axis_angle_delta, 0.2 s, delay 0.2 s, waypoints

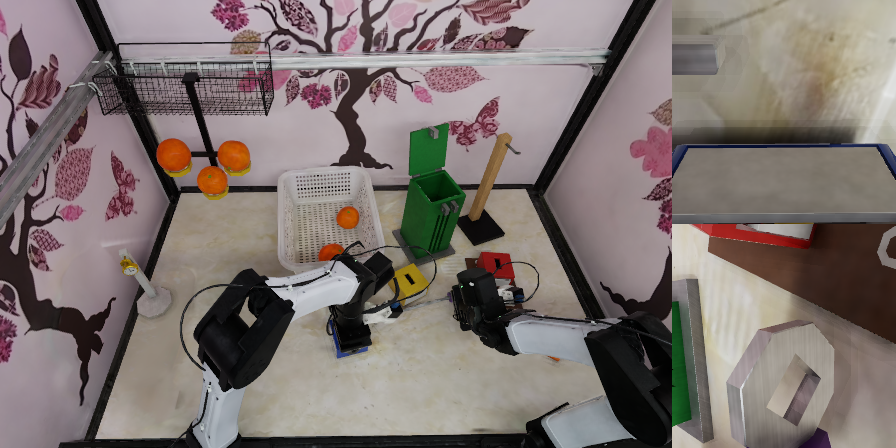R 335 -226 52, 73 -6 -68, -68 -21 -70, 24. L 243 48 42, 0 1 -100, -97 -23 0, 72. Camera -139 77 873, 65 -1 -76, -2 -100 -1

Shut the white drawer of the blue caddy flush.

right position: 0.0 0.0 -0.1; rotation: -0.13 -0.19 -0.97 0.3; gripper: 0.0
left position: 0.0 0.0 -0.2; rotation: -0.95 0.06 -0.31 0.2; gripper: 6.1
